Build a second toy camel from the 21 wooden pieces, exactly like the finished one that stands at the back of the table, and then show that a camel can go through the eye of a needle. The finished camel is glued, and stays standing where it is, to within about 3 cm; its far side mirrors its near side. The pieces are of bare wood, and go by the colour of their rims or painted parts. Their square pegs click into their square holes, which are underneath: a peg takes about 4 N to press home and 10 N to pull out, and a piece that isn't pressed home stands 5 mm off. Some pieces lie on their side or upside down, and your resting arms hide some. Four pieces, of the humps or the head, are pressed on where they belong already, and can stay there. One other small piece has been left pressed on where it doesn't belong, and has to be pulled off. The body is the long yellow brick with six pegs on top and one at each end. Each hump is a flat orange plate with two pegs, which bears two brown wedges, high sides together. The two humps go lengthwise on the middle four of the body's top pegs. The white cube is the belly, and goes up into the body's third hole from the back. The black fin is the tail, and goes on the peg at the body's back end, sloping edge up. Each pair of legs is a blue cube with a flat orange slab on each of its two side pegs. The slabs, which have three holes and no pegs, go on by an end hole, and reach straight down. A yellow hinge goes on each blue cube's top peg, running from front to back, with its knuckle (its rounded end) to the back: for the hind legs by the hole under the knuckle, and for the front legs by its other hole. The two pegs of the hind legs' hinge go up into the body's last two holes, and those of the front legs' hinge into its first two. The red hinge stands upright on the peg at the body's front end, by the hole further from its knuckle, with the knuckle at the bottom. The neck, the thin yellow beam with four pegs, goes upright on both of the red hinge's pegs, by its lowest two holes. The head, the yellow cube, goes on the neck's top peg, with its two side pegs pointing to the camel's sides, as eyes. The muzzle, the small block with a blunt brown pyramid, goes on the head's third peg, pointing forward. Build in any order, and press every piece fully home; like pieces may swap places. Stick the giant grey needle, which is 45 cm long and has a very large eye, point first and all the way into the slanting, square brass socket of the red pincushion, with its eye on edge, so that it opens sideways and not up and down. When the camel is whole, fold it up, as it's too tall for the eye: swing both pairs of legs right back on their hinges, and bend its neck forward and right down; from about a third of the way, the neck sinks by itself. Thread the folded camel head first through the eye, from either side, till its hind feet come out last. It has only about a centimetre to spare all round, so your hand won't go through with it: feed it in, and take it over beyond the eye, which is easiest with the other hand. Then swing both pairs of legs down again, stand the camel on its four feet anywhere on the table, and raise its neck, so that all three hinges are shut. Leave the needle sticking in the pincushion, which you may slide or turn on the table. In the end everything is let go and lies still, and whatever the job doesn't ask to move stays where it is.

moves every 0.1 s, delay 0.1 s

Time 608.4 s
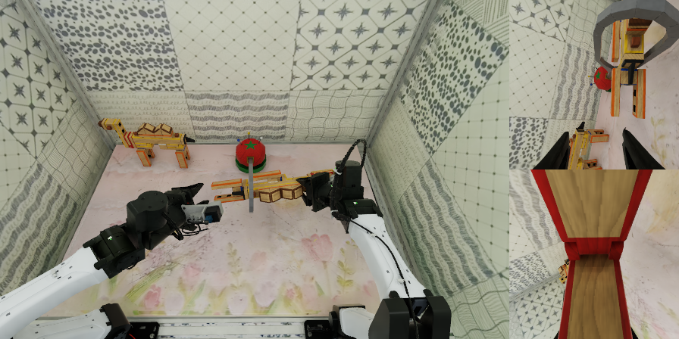C551 R532659370448552567513583446031 L465642352549533581519586453049

R498478504509497502490 L494532493492501511500
R498478504509497502490 L495532493491501511500
R498478504509497502490 L494532493491501511500
R497478504509497502490 L494532493491501511500
R497478503509497501490 L494532493491501511500
R497479503509497501490 L494532493492501511500
R496479503509497501490 L494532493492501511500
R496479503508497502490 L495531494492501511500
R496479503508497502490 L495530494492501511500
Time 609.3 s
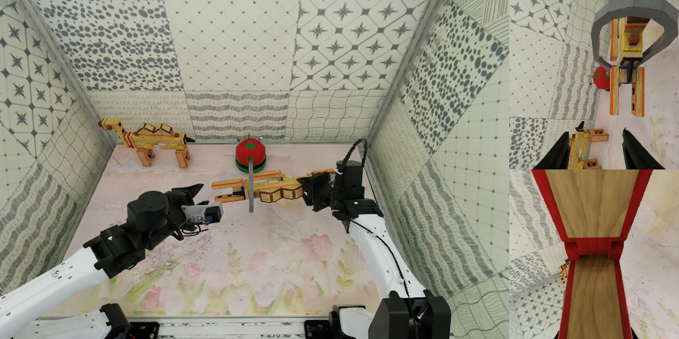C551 R533659370447552567513583446031 L465643352548534581518586453049

R496479503508497502490 L495529494492501510500
R496479503508497502490 L495529494492501510500
R496479503508497502490 L495528494492501510500
R496479503508497502490 L495528494492501510500
R496480503508498502490 L495528494492501510500
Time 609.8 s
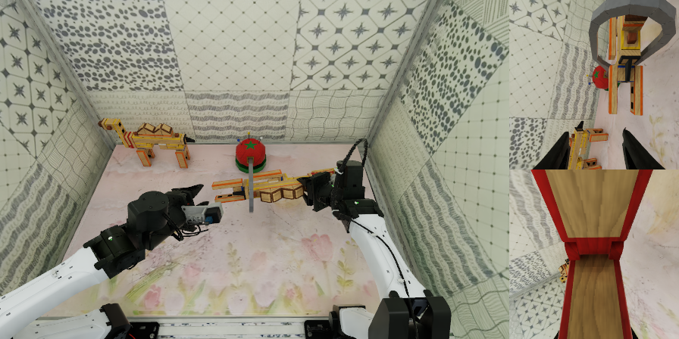C551 R533658371447551568514584447031 L465643352548535580518586452049

R496483502507498501490 L495527494493501509500
R497487501505499501490 L495527495493501509500
R498490500503499501490 L495527495493501509500
R498491499503499501490 L495527495493500509500
R498492499 L495527495493500509500
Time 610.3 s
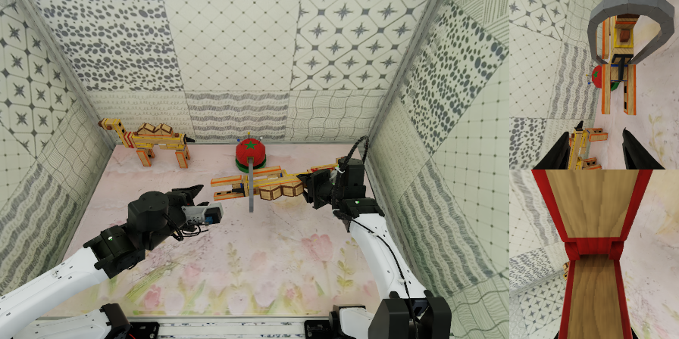C551 R532656371446548569513586451031 L465643352548535580517586452049

R498493499 L495527495493500509500
R498493499 L496527494493501509500
R499493499 L496527494493501509500
R500494498 L496525495493501509500
R502495498501499500490 L496524495493501508500
R507495498501499501490 L496523495493501508500
R511495498500498501490 L496522495494501508500
R515497498499497502490 L496521495494500508500
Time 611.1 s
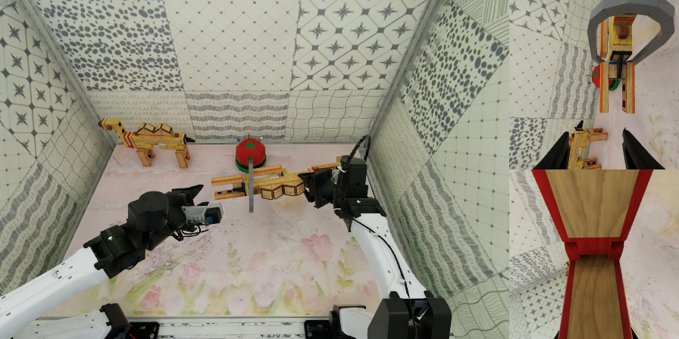C551 R535654372445547570513587452031 L465643352548535580517586452049

R515499497497495502490 L496520496494500508500
R516503496496494503490 L496519496494501507500
R516507494494493503490 L496518496495501507500
R518507494494493504490 L496517496495500507500
R517507495494493504490 L496517496495500507500
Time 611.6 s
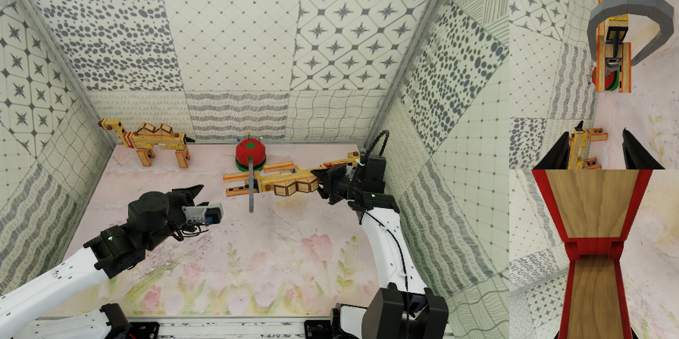C551 R545652373444546569513587453031 L465643352548535580517586452049

R516507495494492506490 L496516496495500506500
R515508494493491507490 L497516496495501506500
R514508493493491508490 L497516496495501506500
R513508493493491508490 L497515497495501506500
R511508492493491509490 L497515497495500506500
